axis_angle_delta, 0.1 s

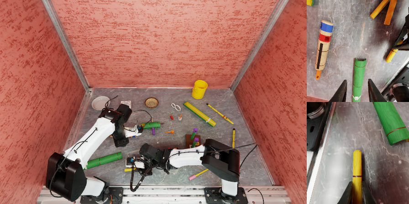R 122 146 25, -6 68 -73, 100 8 0, 13. L 220 213 138, 2 -2 -100, -93 -38 -1, 33. Camera -116 61 883, 63 -1 -77, 0 -100 1

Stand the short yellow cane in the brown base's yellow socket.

right position: 0.0 -0.8 7.3; rotation: 0.93 -0.36 0.05 1.8; gripper: 0.0
left position: 0.0 0.0 0.0; rotation: -0.40 -0.91 -0.08 0.1; gripper: 3.4
